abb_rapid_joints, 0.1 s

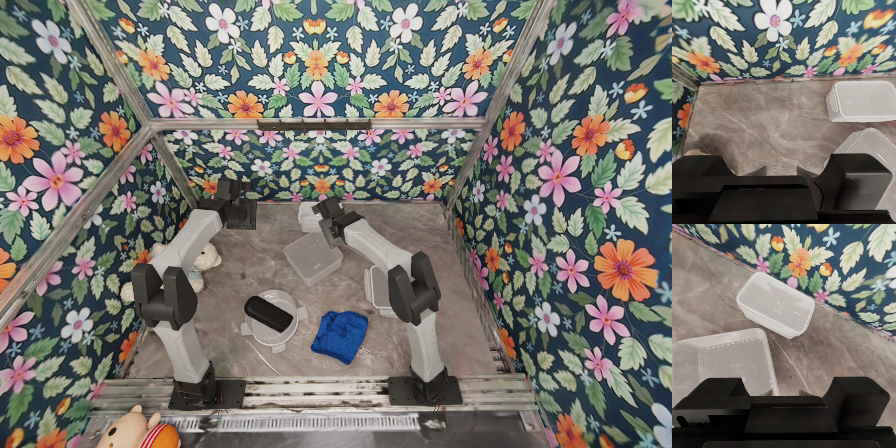R joints 32 119 103 -39 16 1, 446 -78 126, 61 6 -79, 37 -91 21, 40. L joints -7 111 101 -42 -3 -4, 478 247 167, 62 -3 -79, -5 -100 0, 45. Camera -115 -54 906, 63 -1 -77, -1 -100 0
T_ROB_R: MoveAbsJ [32.3,119.0,102.8,-39.3,16.0,1.1], vmax, fine, tool0;
T_ROB_R: g_MoveTo 40.5;
T_ROB_L: MoveAbsJ [-7.4,110.8,100.7,-41.8,-3.0,-3.7], vmax, fine, tool0;
T_ROB_L: g_MoveTo 44.7;

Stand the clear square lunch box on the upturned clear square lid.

T_ROB_R: MoveAbsJ [27.6,128.9,118.9,-44.4,-3.7,-2.1], vmax, fine, tool0;
T_ROB_R: g_MoveTo 43.8;
T_ROB_L: g_MoveTo 45.5;
